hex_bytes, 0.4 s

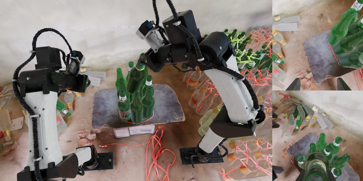R 17 375 399, -66 58 48, 60 2 80, 28. L -240 484 382, 16 78 60, 96 2 -27, 50. Camera 827, -2 83 56, 100 3 0

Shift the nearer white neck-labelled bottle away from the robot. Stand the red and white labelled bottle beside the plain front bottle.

7D58048818017A0809FFF7FA8077FB8027FA7F8774
